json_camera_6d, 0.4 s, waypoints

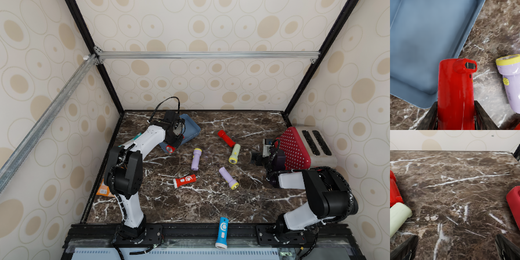R 359 119 949, 1 -38 92, 100 -1 -2, 93. L -103 66 934, 15 30 94, 89 39 -26, 37. Camera 879, 1 -63 -78
{"right": {"position": [0.359, 0.119, 0.949], "rotation": [-0.017, -0.925, -0.380, 1.000, -0.012, -0.015], "gripper": 0.093}, "left": {"position": [-0.103, 0.066, 0.934], "rotation": [0.442, -0.873, 0.207, 0.885, 0.386, -0.259], "gripper": 0.037}}

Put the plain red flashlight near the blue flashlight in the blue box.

{"right": {"position": [0.359, 0.119, 0.949], "rotation": [-0.017, -0.925, -0.381, 1.000, -0.012, -0.015], "gripper": 0.093}, "left": {"position": [-0.173, -0.029, 1.016], "rotation": [0.670, -0.742, 0.013, 0.674, 0.601, -0.429], "gripper": 0.000}}
